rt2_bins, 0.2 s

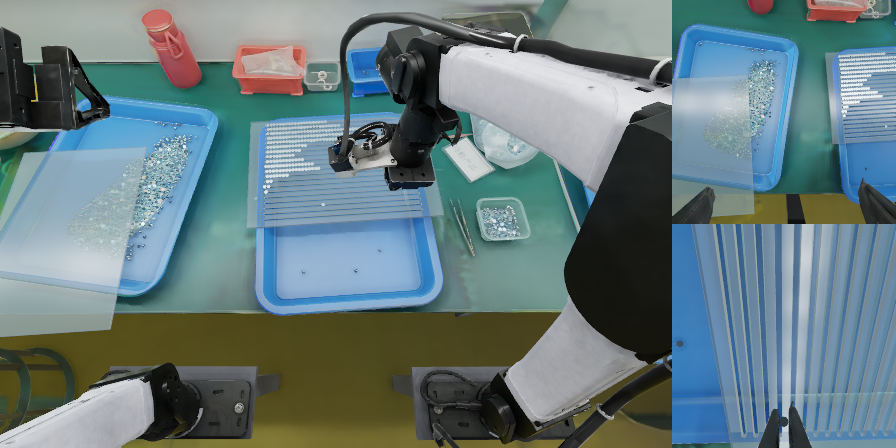R 337 -93 71, 1 10 -100, 100 8 2, 5. L 276 275 311, 49 0 -87, 1 -100 1, 92. Camera 50 1 552, 40 0 -91, 0 -100 0

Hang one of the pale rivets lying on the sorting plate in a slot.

0 125 125 129 157 134 129 252 128 128 128 128 128 128 0
